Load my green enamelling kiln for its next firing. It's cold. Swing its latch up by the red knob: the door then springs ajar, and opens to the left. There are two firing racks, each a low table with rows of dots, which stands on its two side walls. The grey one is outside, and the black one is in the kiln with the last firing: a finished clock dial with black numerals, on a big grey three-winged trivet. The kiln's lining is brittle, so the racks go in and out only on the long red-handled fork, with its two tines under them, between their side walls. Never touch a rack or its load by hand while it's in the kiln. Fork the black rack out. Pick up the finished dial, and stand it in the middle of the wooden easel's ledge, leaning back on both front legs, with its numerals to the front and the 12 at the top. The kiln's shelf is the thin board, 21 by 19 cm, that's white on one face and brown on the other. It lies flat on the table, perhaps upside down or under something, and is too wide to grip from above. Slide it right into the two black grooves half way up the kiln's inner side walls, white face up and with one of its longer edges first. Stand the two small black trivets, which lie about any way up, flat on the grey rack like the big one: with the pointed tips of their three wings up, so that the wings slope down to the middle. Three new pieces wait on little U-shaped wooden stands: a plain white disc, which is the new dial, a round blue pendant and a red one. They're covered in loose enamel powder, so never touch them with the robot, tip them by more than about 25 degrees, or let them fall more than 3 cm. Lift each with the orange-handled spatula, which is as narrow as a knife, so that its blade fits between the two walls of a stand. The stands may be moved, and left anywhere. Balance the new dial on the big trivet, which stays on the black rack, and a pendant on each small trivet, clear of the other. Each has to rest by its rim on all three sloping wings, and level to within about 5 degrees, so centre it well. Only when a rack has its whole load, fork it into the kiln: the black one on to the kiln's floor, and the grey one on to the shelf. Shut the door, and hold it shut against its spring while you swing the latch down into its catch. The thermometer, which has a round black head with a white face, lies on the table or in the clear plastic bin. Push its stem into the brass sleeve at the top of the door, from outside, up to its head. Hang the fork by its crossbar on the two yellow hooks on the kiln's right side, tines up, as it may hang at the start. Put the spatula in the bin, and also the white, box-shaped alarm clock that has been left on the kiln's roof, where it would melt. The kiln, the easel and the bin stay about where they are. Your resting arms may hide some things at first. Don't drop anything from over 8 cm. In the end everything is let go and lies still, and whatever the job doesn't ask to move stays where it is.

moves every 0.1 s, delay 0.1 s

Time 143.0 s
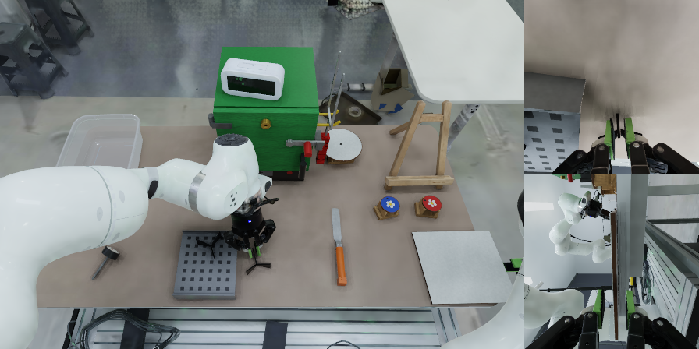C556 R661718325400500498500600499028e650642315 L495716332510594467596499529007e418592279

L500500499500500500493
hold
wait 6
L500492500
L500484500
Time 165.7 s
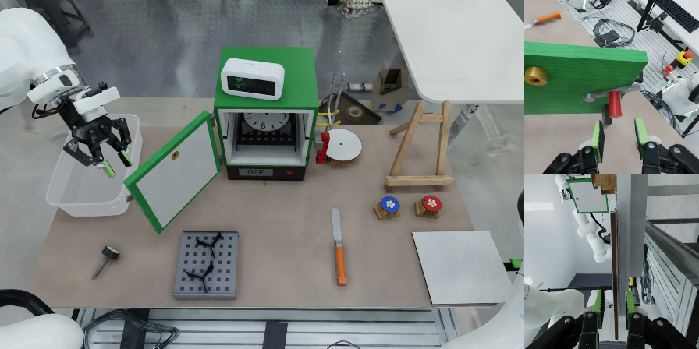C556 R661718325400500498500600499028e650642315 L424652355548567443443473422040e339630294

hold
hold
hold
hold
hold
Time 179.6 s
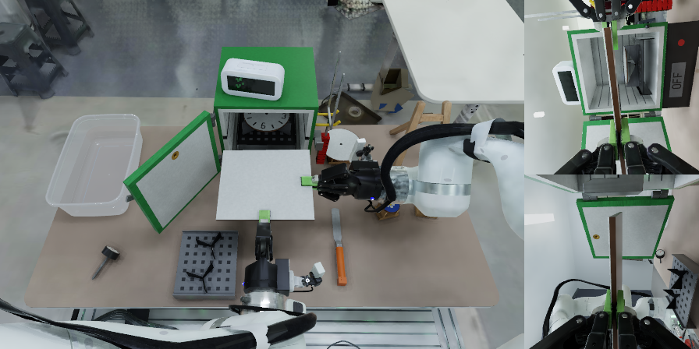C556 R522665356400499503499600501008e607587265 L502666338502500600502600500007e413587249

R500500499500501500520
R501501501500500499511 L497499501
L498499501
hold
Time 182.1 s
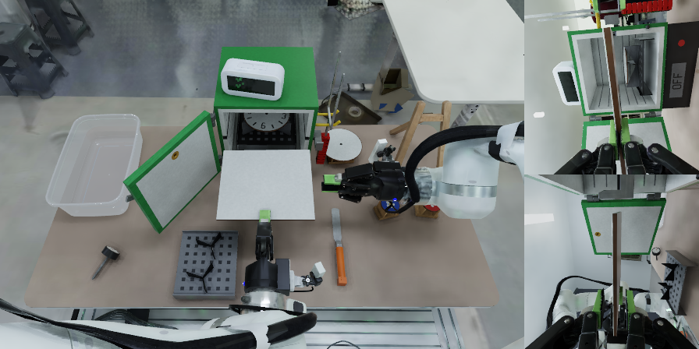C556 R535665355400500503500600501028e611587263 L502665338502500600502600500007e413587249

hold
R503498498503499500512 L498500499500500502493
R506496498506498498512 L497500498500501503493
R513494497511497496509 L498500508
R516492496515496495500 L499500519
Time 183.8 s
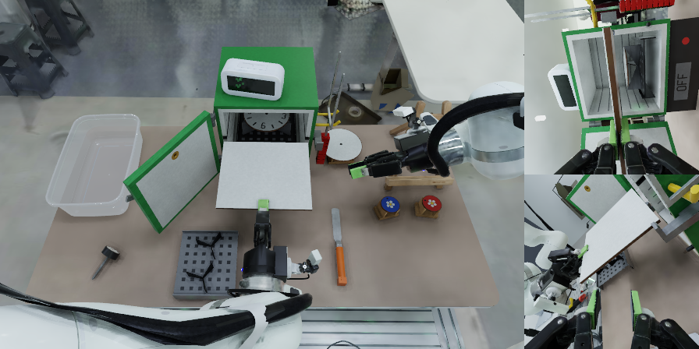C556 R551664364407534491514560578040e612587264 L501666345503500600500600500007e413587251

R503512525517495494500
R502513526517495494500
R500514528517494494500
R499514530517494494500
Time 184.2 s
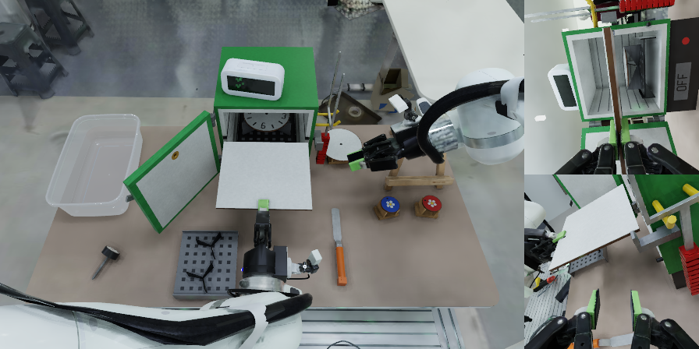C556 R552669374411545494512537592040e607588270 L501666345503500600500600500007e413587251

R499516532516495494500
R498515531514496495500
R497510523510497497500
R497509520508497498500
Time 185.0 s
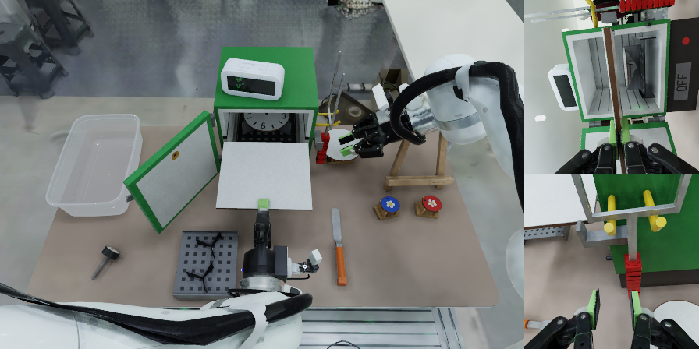C556 R551678392417556500504507600040e599592283 L501666345503500600500600500007e414587251

R499503508503500499500
R498502507503500499500
R498503507503499500500
R498505508503499500500
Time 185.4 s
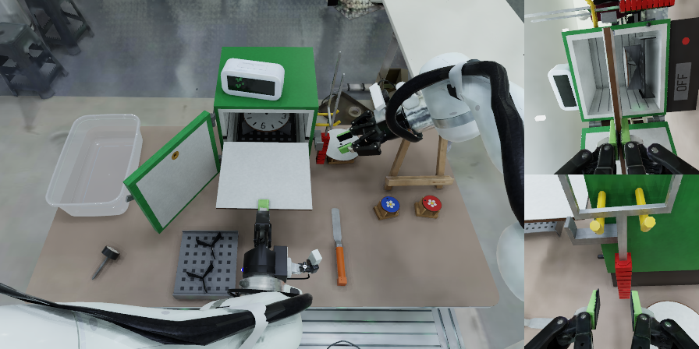C556 R551679395418557502504503600040e598593285 L501666345503500600500600500007e414587251

R499505508503499500500
R499503507503499499500
R499501504
R499501502
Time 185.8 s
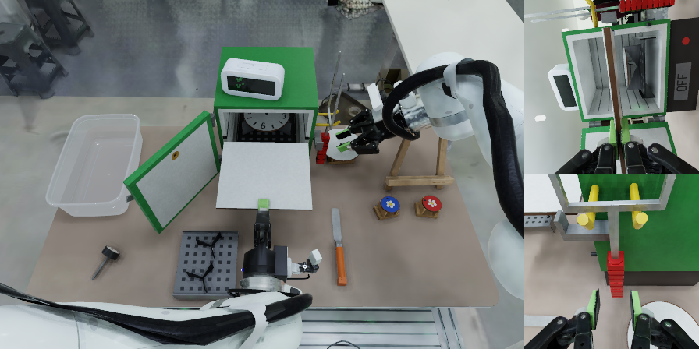C556 R551680397418558503502499600040e597594286 L501666345503500600500600500007e414587251

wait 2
L500500503
L500500506501500501493
L501501508
L501502507501500500493
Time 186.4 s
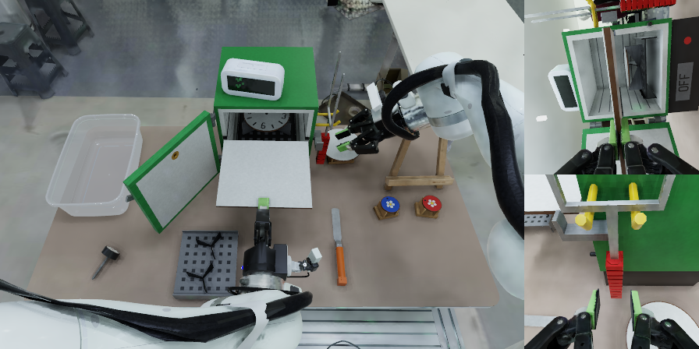C556 R551681398418558502502499600040e597594286 L501666347503499600499600501007e414587252

L501500506
L500499505
L499500505
L500501505
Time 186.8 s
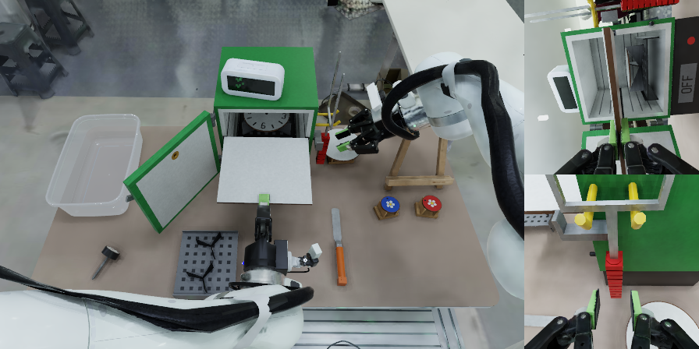C556 R551681398418558502502499600040e597594286 L502666349503498600499600502007e415587254

L500501505
L501500505
L500501503
hold
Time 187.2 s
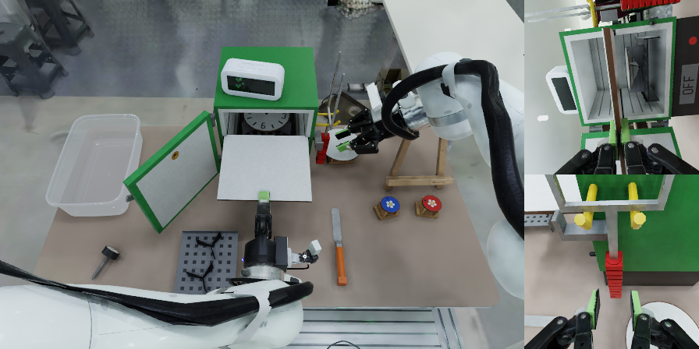C556 R551681398418558502502499600040e597594286 L502666351503499600499600501007e415587255

hold
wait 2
L500500505
L499500511
L500500517
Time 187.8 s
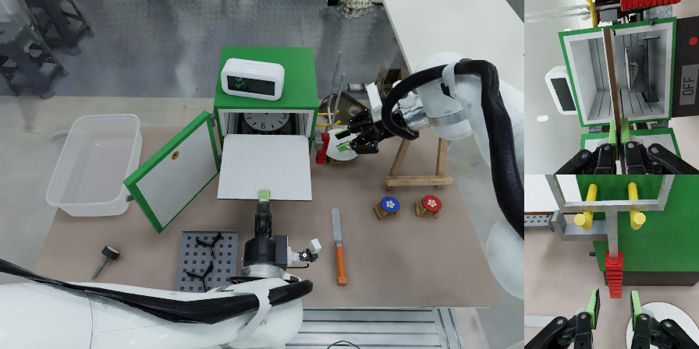C556 R551681398418558503502499600040e597594286 L501666353503498600499600502007e416588256

L501501519501500499493
L501501524
L501501528
L501499531
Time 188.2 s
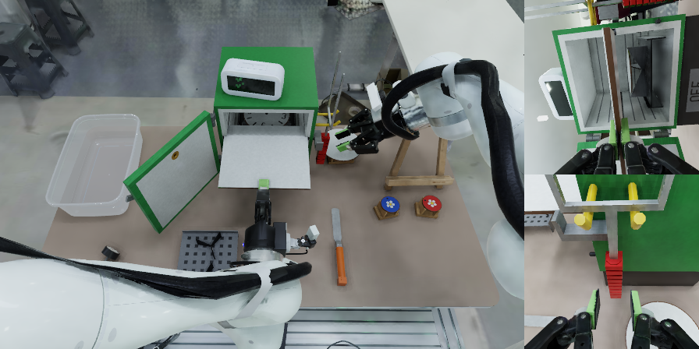C556 R551681398418558503502499600040e597594286 L501666362503497600500600503007e417588262

L501499530
L501500529
L502500529
L502500530
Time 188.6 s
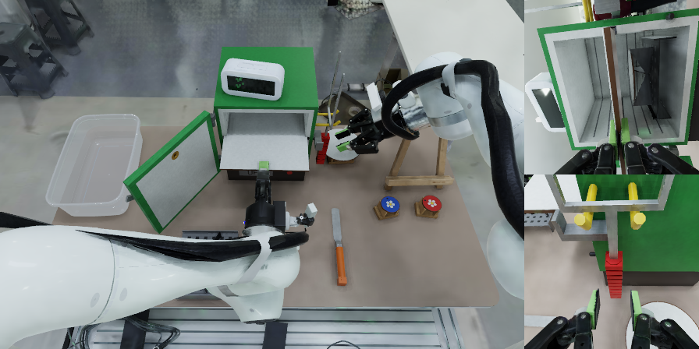C556 R551681398418558503502499600040e597594286 L502666375503497600500600503007e418590269

L502500530
L501500530
L501500528
L501500518
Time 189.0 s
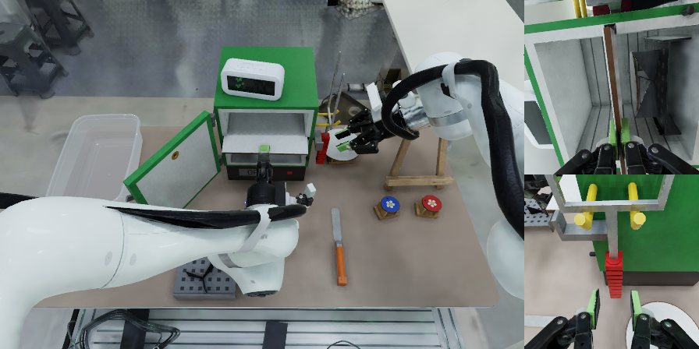C556 R551681398418558503502499600040e597594286 L502666387503497600500600503007e419592276

L501500514
L501500512
L501500515
L501500513
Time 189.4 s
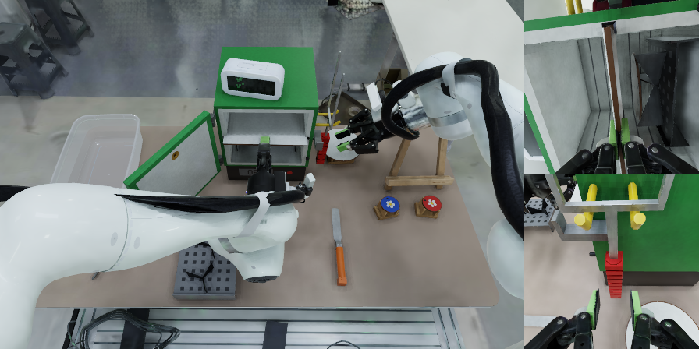C556 R551681398418558503502499600040e597594286 L502666393503497600500600503007e420593279

L501500506
L500500505
L500500506
L501500509
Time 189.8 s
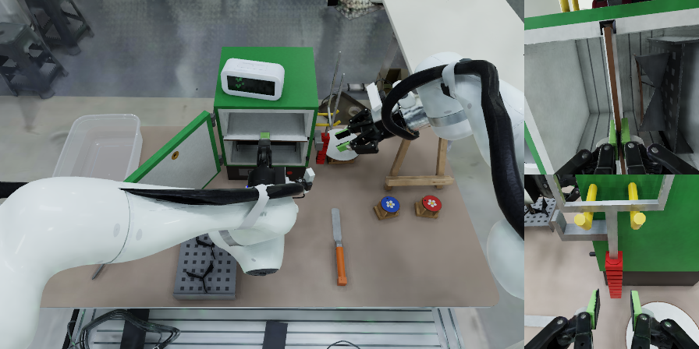C556 R551681398418558503502499600040e597594286 L502666395503497600500600503007e420594282

L501500509
L500500508
L500500505
L500500502
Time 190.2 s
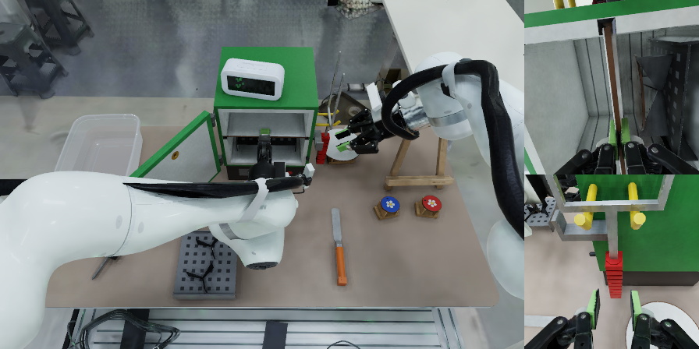C556 R551681398418558503502499600040e597594286 L502666398503497600500600503007e420594283

hold
hold
hold
L500500501499500500517
L500500501499500500517
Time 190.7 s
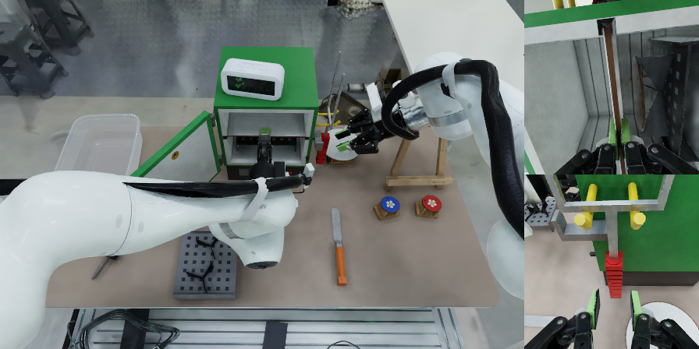C556 R551681398418558503502499600040e597594286 L503666398503498600500600502007e420594283

L500500501500500500517
L499501500500500501514
L501501498500500500505
hold
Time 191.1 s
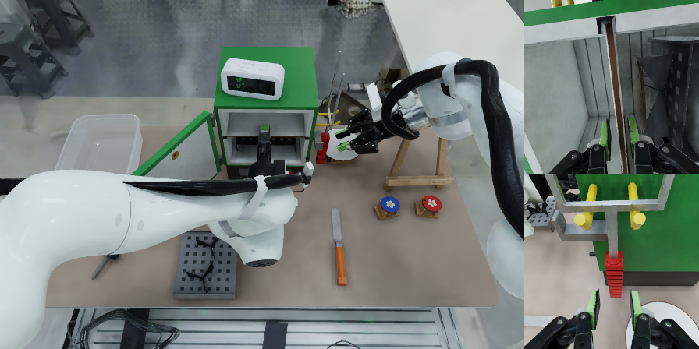C556 R551681398418558503502499600040e597594286 L502666398503498600500600502024e420594283

hold
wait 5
L500501493
L500501486
L499500481
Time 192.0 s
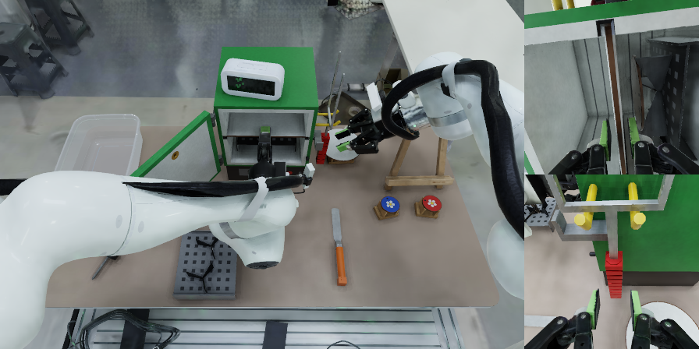C556 R551681398418558503502499600040e597594286 L503667396503498600500600502024e420594282

L498498483
L498499487
L499500489
L499499491
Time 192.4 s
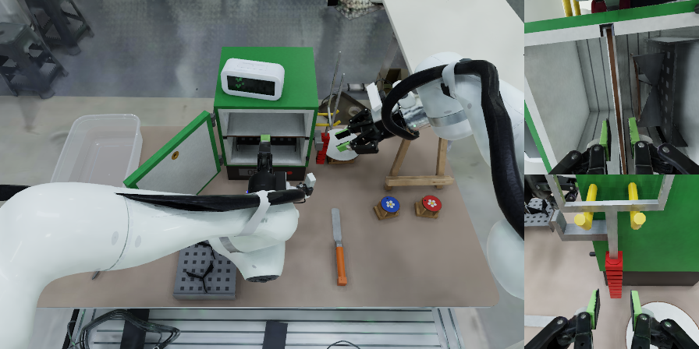C556 R551681398418558503502499600040e597594286 L503667390503498600500600502024e420593279

L498499492
L498499493
L499500492
L499499492
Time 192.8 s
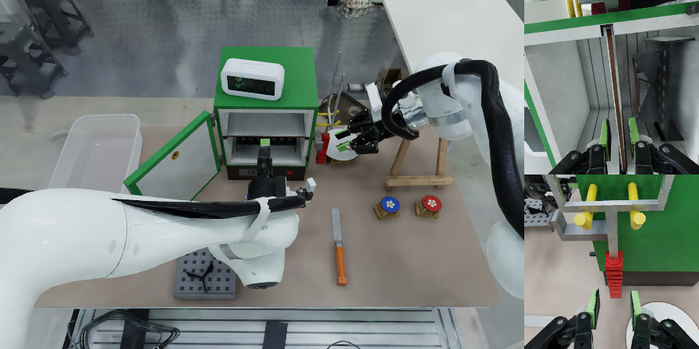C556 R551681398418558503502499600040e597594286 L502667387503498600500600502024e419592277

L499499495
L498499498
hold
hold
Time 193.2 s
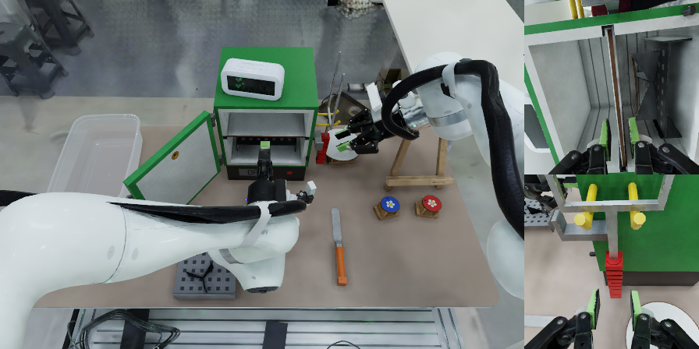C556 R551681398418558503502499600040e597594286 L502666386503498600500600502024e419591275

hold
L496494498497501499540
L492488496494503499540
L486477492489505498540
L481472490485506497539
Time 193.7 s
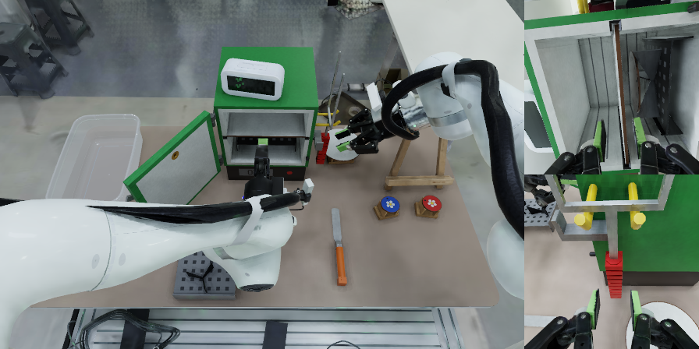C556 R551681398418558503502499600040e597594286 L499662384507506600502600494044e415589266

L480469490483507497530
L480470492482507496522
L481475495482507496513
L484476497482507497505
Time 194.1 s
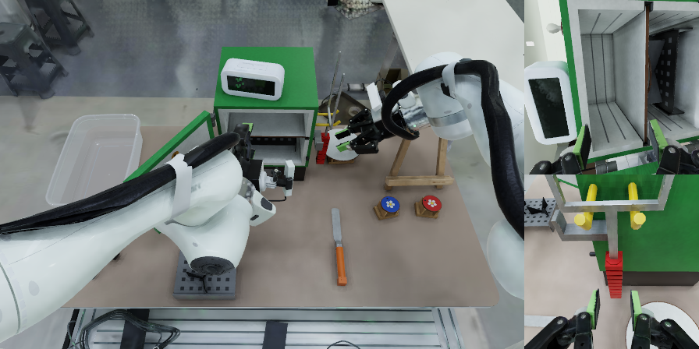C556 R551681398418558503502499600040e597594286 L491649380517530594506595469075e406586248

L486476499482508497500
L489481499485506498500
L491487499489505498500
L494488498490504498500
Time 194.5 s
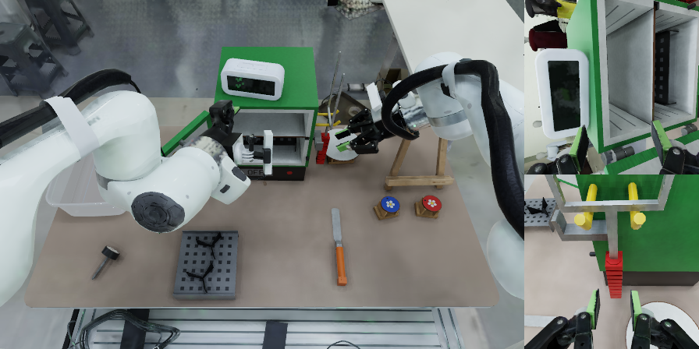C556 R551681398418558503502499600040e597594286 L486641381526547584506586449075e400586244

L496490499492504498500
L492486502488505498500
L491483503484507497500
L490478505481508497500
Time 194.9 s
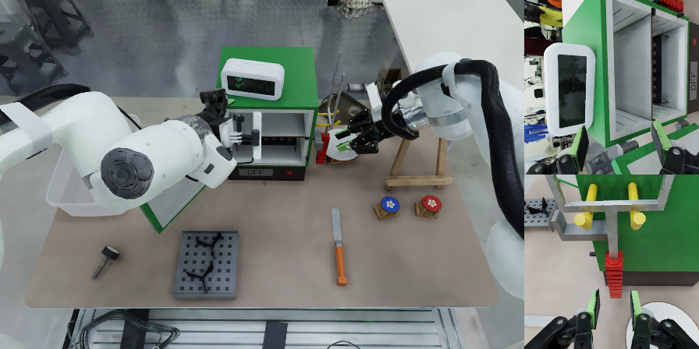C556 R551681398418558503502499600040e597594286 L484635382534559573506577436075e391587247

L491479507481509497500
L495481508482508496500
L496482511483508496500
L496483514483508497500
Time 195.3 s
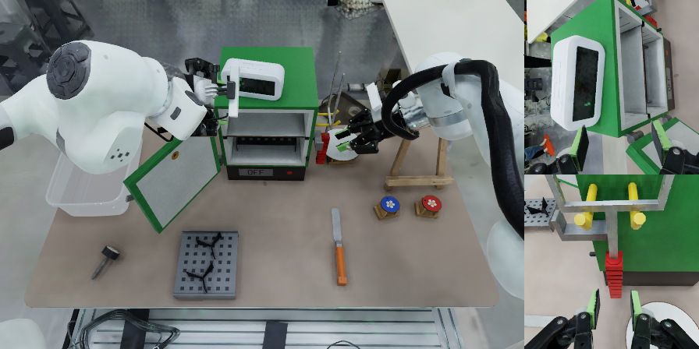C556 R551681398418558503502499600040e597594286 L480627385544574551501557418075e384587256

L499484516483508496500
L499484518483508496500
L499486520483508496500
L500487522483508497500
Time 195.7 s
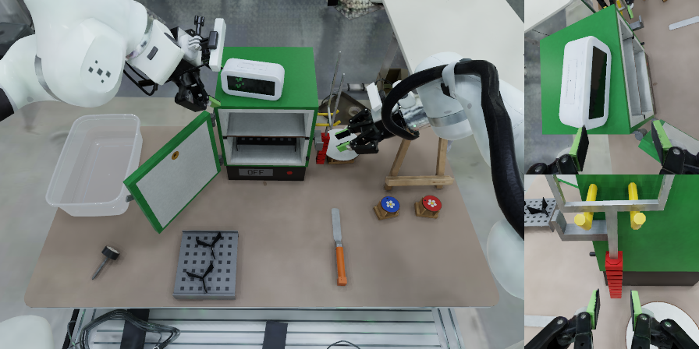C556 R551681398418558503502499600040e597594286 L478622390553581526494534406075e394588268

L502487525484507497500
L504490524486507497500
L503493517491505498500
L500495514493504498500
